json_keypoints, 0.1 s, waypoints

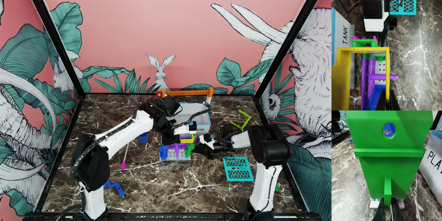R 314 -106 51, -1 97 -26, 100 0 0, 7. L 287 -15 183, 3 -48 -87, -100 -3 -2, 4. Camera -136 48 887, 64 -1 -76, 0 -100 1
{"right": {"points": [314.7, -221.8, 81.9, 300.7, -106.0, 50.9, 327.4, -105.8, 50.8]}, "left": {"points": [283.1, 42.7, 288.0, 274.7, -15.8, 182.9, 298.6, -15.0, 183.2]}}

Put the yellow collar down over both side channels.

{"right": {"points": [314.0, -221.8, 81.9, 303.3, -105.9, 51.1, 323.3, -105.8, 51.0]}, "left": {"points": [281.3, 41.1, 282.9, 272.5, -19.6, 179.3, 292.5, -19.1, 179.2]}}
